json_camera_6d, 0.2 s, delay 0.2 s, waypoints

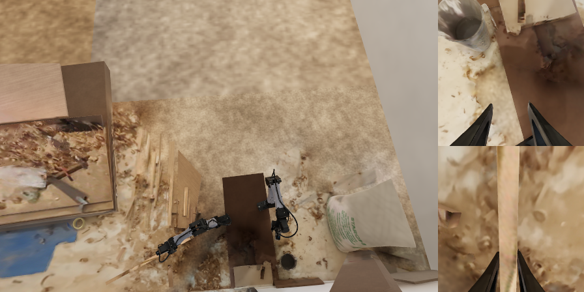R -391 811 2251, -25 49 83, -47 -81 34, 25. L 435 653 2181, -10 74 66, -98 -18 5, 52. Camera 2440, 0 -33 -94
{"right": {"position": [-0.391, 0.811, 2.251], "rotation": [-0.845, 0.305, -0.440, -0.471, -0.814, 0.339], "gripper": 0.025}, "left": {"position": [0.435, 0.653, 2.181], "rotation": [-0.158, 0.646, -0.747, -0.982, -0.179, 0.054], "gripper": 0.052}}

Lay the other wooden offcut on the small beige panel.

{"right": {"position": [-0.384, 0.810, 2.280], "rotation": [-0.869, 0.327, -0.371, -0.446, -0.843, 0.301], "gripper": 0.050}, "left": {"position": [0.435, 0.653, 2.181], "rotation": [-0.159, 0.655, -0.738, -0.983, -0.176, 0.055], "gripper": 0.053}}
